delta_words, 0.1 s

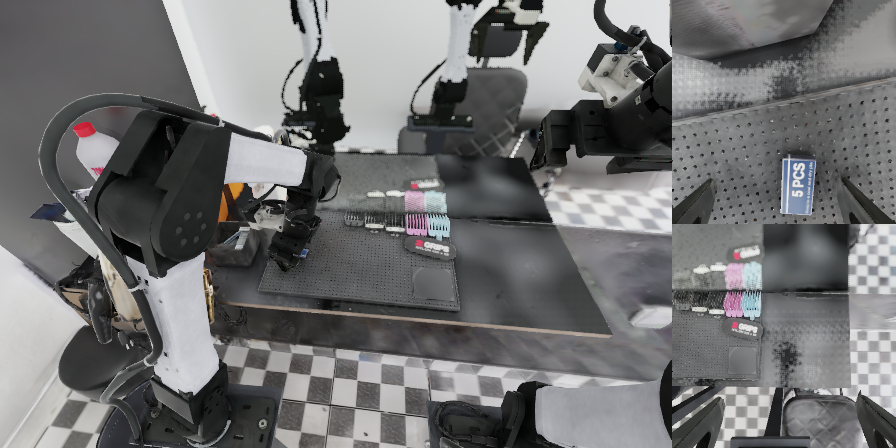R 304 252 328, 5 88 47, 99 0 -11, 92. L -121 532 415, -25 97 8, 35 1 94, 83. Camera 559, -3 73 68, 100 5 0

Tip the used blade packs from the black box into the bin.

R right 0 L left 19 up 18 away 6 tipaway 5 ccw 2 tipleft 10 open 9
